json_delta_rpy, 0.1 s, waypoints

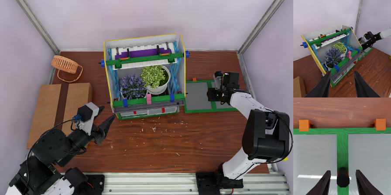R 421 -349 28, 48 1 -88, 3 -100 0, 50. L 207 140 343, 77 -61 -21, -62 -78 0, 45. Camera 9 11 875, 42 0 -91, -2 -100 -1

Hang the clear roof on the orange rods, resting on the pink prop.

{"right": {"position": {"x": 0.9, "y": -0.3, "z": 0.8}, "rotation": {"roll": -0.3, "pitch": -0.1, "yaw": -0.4}, "grip": 0.11}, "left": {"position": {"x": -0.7, "y": -0.5, "z": -1.2}, "rotation": {"roll": 0.3, "pitch": 0.4, "yaw": -0.3}, "grip": 0.50}}
